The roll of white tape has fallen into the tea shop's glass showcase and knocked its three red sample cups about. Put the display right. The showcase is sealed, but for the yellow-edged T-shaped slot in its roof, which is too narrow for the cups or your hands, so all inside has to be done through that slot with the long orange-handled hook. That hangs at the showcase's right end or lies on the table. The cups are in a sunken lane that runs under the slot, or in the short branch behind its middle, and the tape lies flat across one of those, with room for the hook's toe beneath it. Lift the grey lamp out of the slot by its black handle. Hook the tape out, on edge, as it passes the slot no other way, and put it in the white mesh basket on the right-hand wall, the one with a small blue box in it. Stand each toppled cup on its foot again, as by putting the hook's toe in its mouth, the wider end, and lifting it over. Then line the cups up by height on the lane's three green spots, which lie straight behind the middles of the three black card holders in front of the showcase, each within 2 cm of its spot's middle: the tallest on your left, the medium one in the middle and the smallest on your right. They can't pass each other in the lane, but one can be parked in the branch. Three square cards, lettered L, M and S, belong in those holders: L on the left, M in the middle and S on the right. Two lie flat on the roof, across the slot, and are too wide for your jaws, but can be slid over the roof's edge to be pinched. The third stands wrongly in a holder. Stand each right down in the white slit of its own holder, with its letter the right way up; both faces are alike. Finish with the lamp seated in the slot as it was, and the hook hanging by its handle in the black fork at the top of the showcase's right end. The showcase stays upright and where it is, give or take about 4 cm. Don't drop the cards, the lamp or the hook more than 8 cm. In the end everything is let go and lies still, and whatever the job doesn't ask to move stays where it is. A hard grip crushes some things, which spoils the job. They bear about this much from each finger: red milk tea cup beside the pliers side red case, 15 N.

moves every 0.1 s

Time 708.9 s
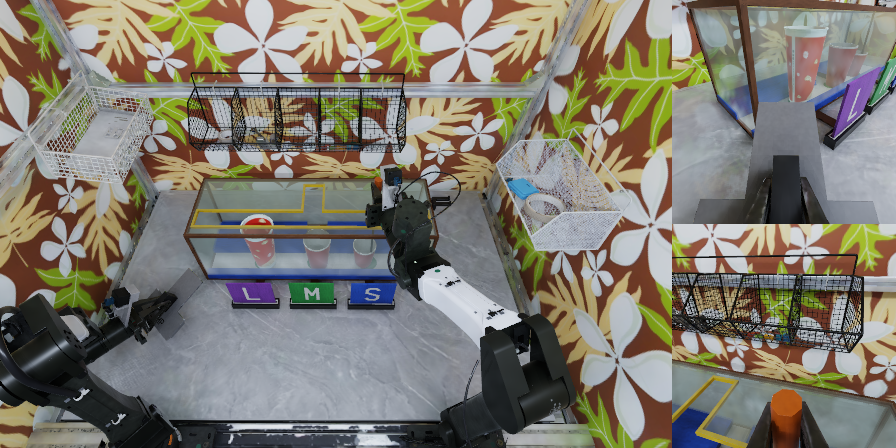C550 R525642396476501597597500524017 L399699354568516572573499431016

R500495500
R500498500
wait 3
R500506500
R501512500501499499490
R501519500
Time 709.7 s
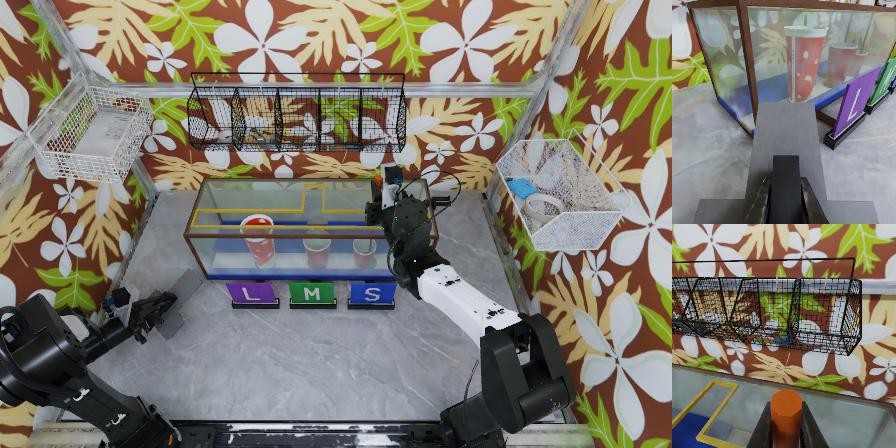C550 R525641396477501597597501523017 L399699354568516572573499431016

R501527500
R505530498500499497490
R510527497499499497490
R515517495
R518510496500501498490
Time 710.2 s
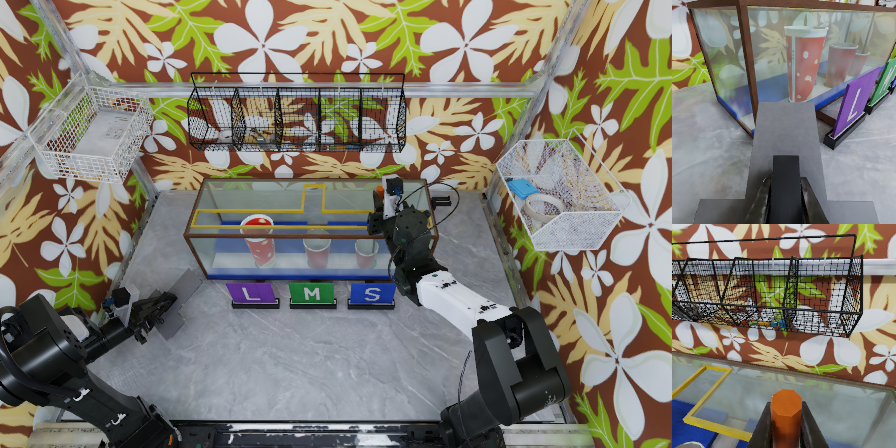C550 R528650396477503597597500523017 L399699354568516572573499431016

R514506496500502498490
R509501496500503499490
R501495498500504499490
R497491500499505499490
R498482500499506499490
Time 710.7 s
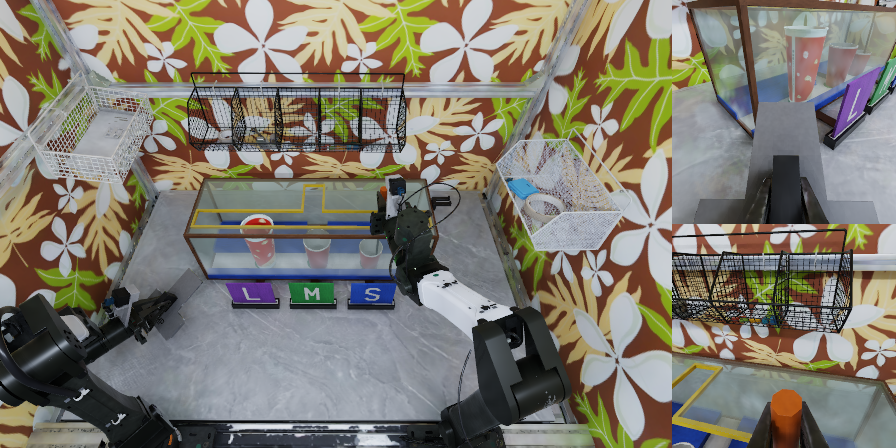C550 R529649397481504598598500519017 L399699354568516572573499431016

R498475500499506499490
R504470498499508499490
R508466495498509499490
R510459493499510500490
R511453492500510500490
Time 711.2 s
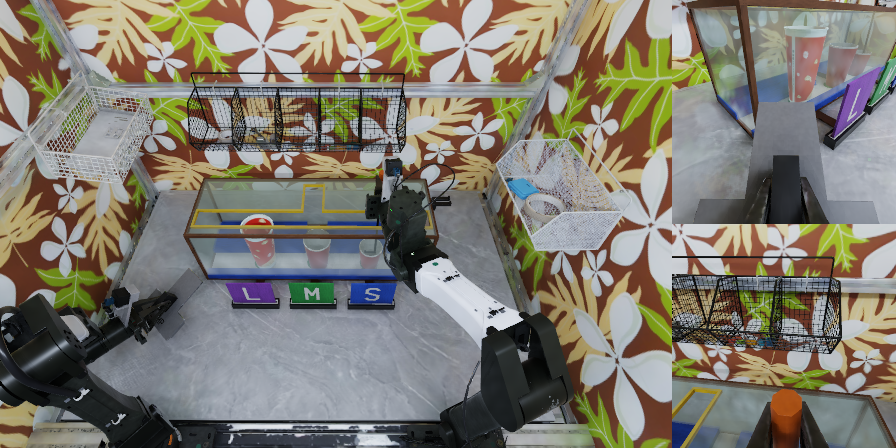C550 R528637398490504599599500511017 L399699354568516572573499431016

R517455492500510500490
R523461492499511500490
R533468491498512500490
R541471491498513499490
R548467491497515499490
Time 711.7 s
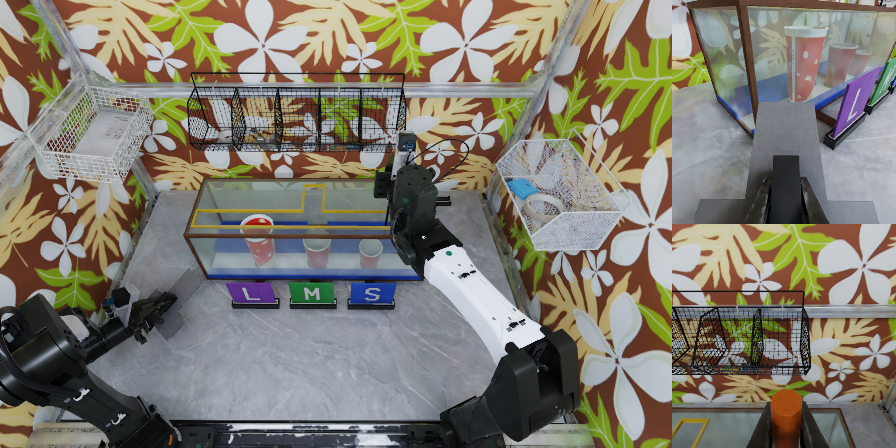C550 R535621397502504600600500498017 L399699354568516572573499431016

R552461491497517499490
R548453490499518500490
R544451489499518500490
R543460493499517500490
R544471500498517500490
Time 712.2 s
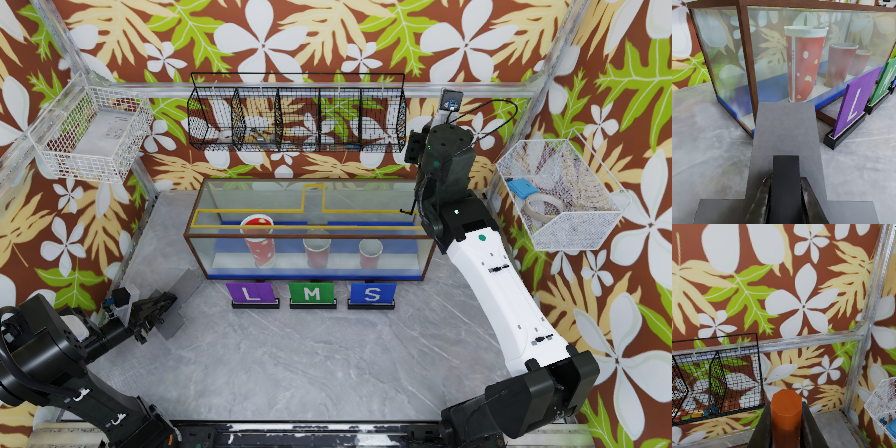C550 R552597394523498597597504477017 L399699354568516572573499431016

R546491510496517499490
R546503515494516499490
R537509514495513499490
R538507512496512500490
R539502512498512500490
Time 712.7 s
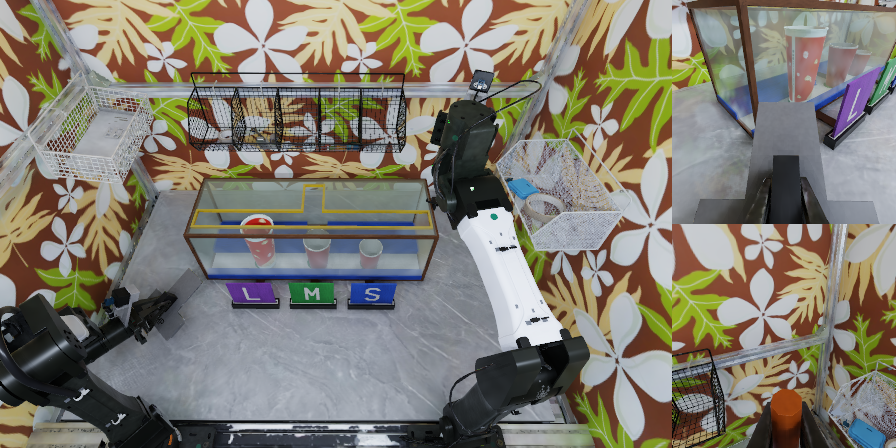C550 R568594399541500591591503459017 L399699354568516572573499431016

R535500509499511500490
R535501509500512500490
R535503510501513500490
R534511510502515500490
R532520509504517501490
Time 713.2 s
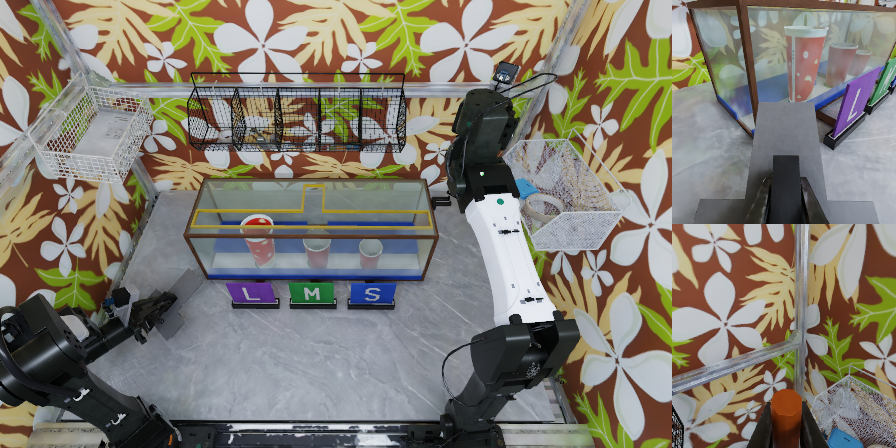C550 R581594403555499583583504445017 L399699354568516572573499431016

R519532507504515501490
R511542506503514501490
R507535505502510500490
R503534504503508500490
R499534503504507500490
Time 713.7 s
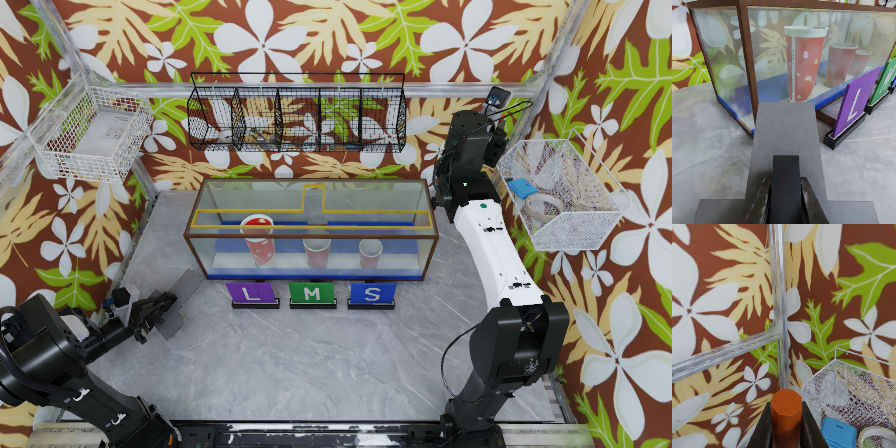C550 R585608405567498575575505433017 L399699354568516572573499431016

R497538503503506500490
R496541502501505500490
R496542502501504500490
R495545502500504500490
R494548503499503499490
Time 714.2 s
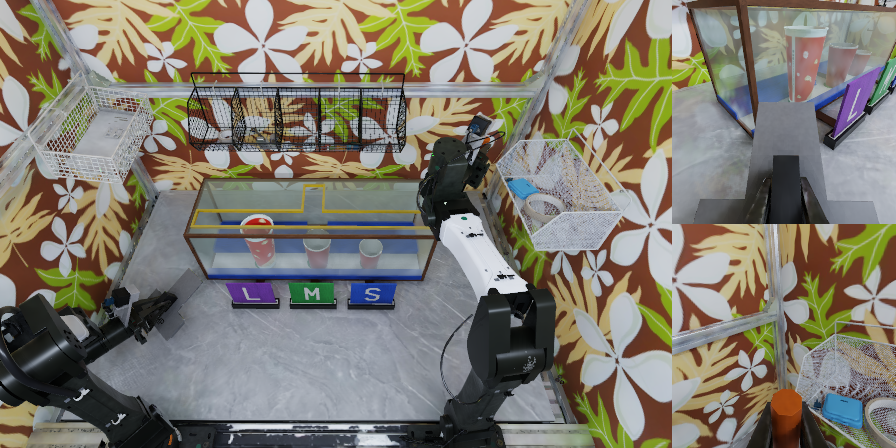C550 R582624406570498571571505430017 L399699354568516572573499431016

R495549503498502499490
R496546502
R498532501
R498526500500501499490
R498523499
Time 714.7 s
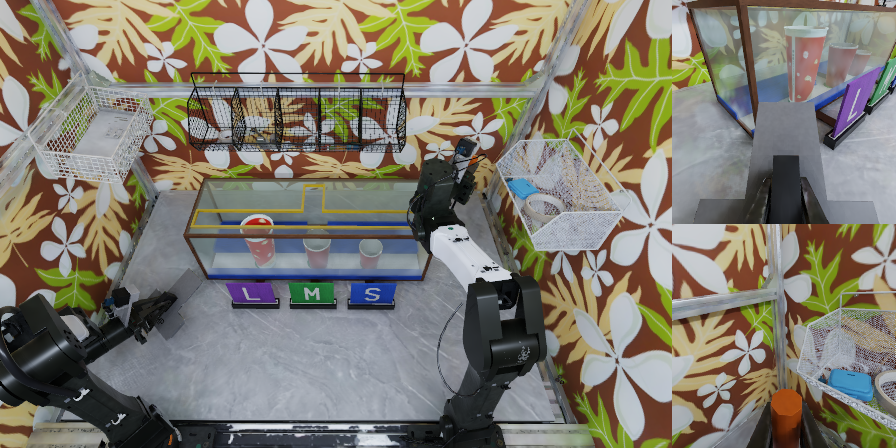C550 R581637406571499570570504429017 L399699354568516572573499431016

R498525499498500499490
R498527500497500499490
R498525500497500499490
R498523500497500499490
R498522499497500499490
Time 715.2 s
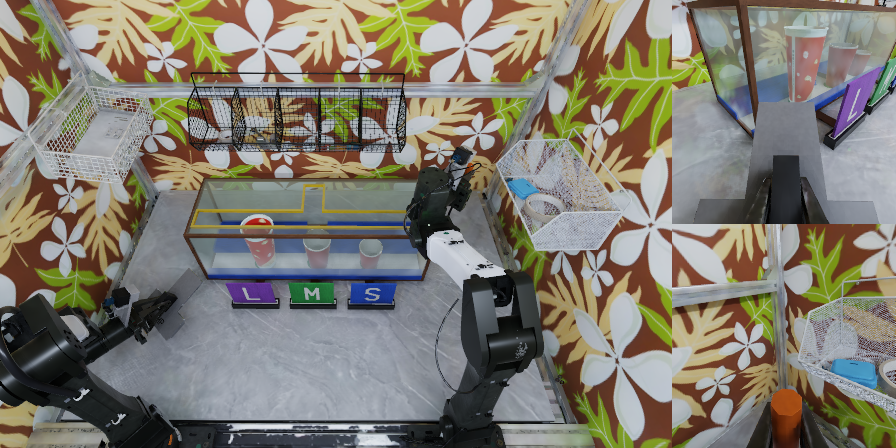C550 R580642407571499570570504429017 L399699354568516572573499431016

R499521499497500499490
R499521499497500499490
R499520499497500499490
R499518499497500499490
R499515499497500499490
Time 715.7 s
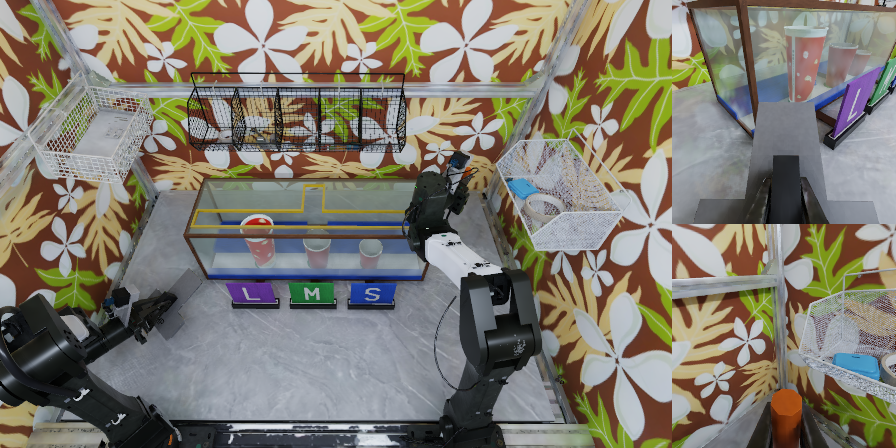C550 R580645407571499570570504429017 L399699354568516572573499431016

R499514499497500499490
R500513499497500499490
R500514499497500499490
R500512499497500499490
R500508500
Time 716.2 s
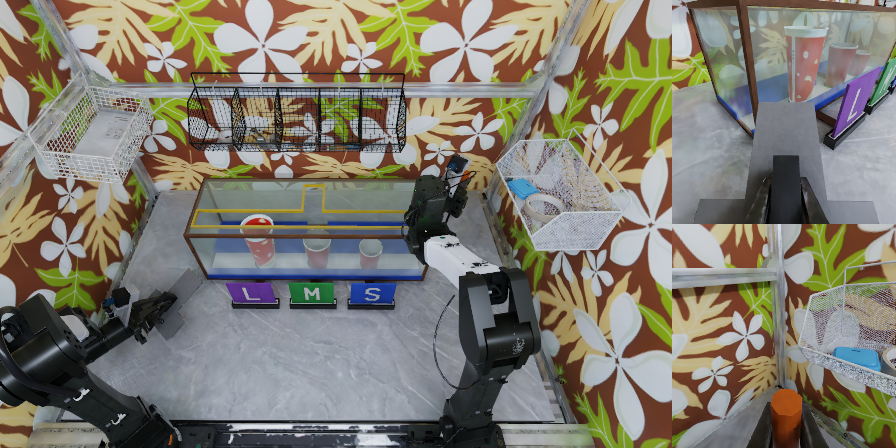C550 R580648406571501570570502429017 L399699354568516572573499431016

R500502500
hold
hold
hold
hold
R498500499 L500485500
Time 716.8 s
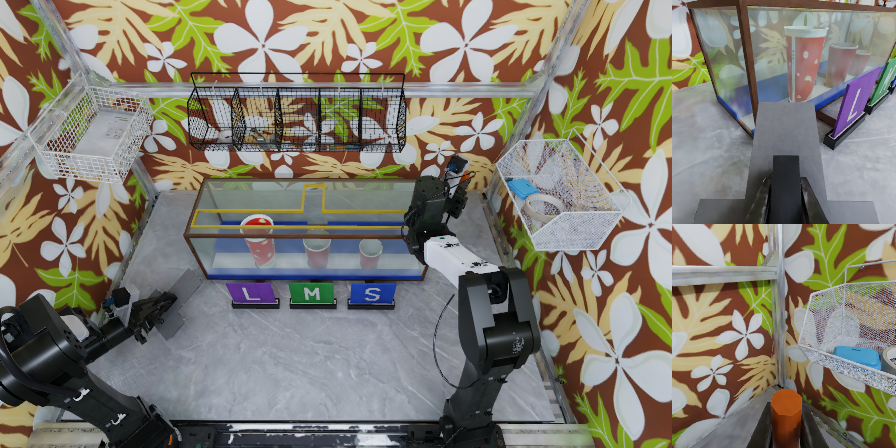C550 R580648406571500570570502429017 L399699354568516572573499431016

R495500499 L500470500
R494500499500499500490 L500461500
R492500500500498500490 L505455500500499501490
R492500500 L512457498498498500490
R491499500500498500490 L516462497496497499490
